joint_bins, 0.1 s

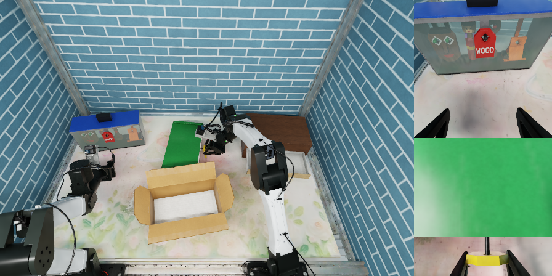R joints 16 137 118 -55 -37 -64, 477 -70 65, 4 63 -77, 100 -9 -2, 39. L joints 7 79 24 31 0 0, 378 348 105, 90 10 -41, 11 -99 0, 75. Camera -132 -48 875, 64 -2 -77, -1 -100 2

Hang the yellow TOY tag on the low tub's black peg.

128 128 128 128 128 128 0 128 128 128 128 128 128 205
